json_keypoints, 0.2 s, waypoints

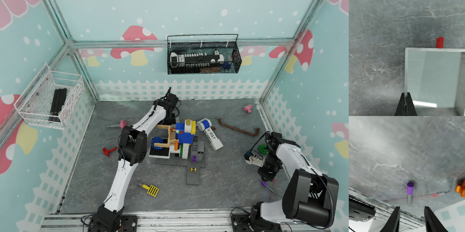R 182 -389 70, -13 -15 -98, 71 -71 1, 35. L 500 87 54, 30 2 -96, 13 -99 2, 3. Camera -121 48 892, 63 -1 -77, -1 -100 0
{"right": {"points": [197.4, -371.6, 187.2, 162.2, -369.6, 69.3, 201.1, -408.7, 69.9]}, "left": {"points": [464.7, 84.9, 169.0, 501.6, 75.4, 54.6, 498.7, 98.2, 54.1]}}

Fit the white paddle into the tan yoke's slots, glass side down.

{"right": {"points": [197.1, -371.1, 186.6, 161.3, -369.1, 68.8, 200.0, -408.3, 69.3]}, "left": {"points": [472.2, 139.9, 196.6, 509.7, 92.5, 92.5, 505.7, 110.5, 84.7]}}
